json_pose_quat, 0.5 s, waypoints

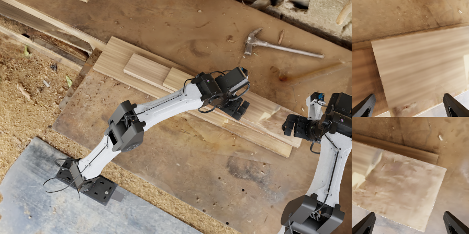R 464 -248 133, 17 24 -96, 28 -94 -19, 95. L 450 -19 114, 31 -32 -90, -21 -94 26, 94. Camera 24 -32 1144, 28 15 -95, 47 -88 0
{"right": {"position": [0.464, -0.248, 0.133], "rotation": [0.108, -0.980, -0.131, -0.101], "gripper": 0.095}, "left": {"position": [0.450, -0.019, 0.114], "rotation": [0.150, 0.970, -0.080, 0.172], "gripper": 0.094}}

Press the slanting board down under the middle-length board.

{"right": {"position": [0.414, -0.288, 0.219], "rotation": [0.144, -0.968, -0.144, -0.148]}, "left": {"position": [0.412, 0.019, 0.218], "rotation": [0.161, 0.949, -0.090, 0.257], "gripper": 0.095}}
